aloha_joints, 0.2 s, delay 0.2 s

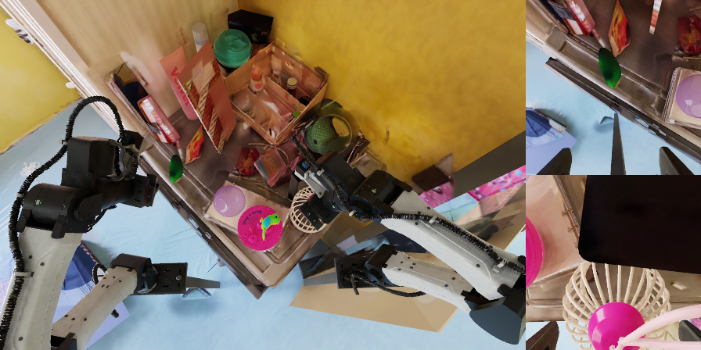R joints 44 64 51 -58 1 2, 171 -149 134, 24 22 -95, 67 -74 0, 94. L joints -11 53 62 -71 2 3, 204 265 221, 47 -12 -87, -26 -97 -1, 67. Camera -35 -1 849, 36 -1 -93, -3 -100 0
[-0.194, 0.918, 1.089, -1.234, 0.028, 0.061, 0.71, 0.763, 1.117, 0.895, -1.019, 0.010, 0.028, 1.00]

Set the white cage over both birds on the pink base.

[-0.194, 0.918, 1.089, -1.234, 0.028, 0.061, 0.72, 0.765, 1.122, 0.853, -0.965, 0.010, 0.031, 1.00]
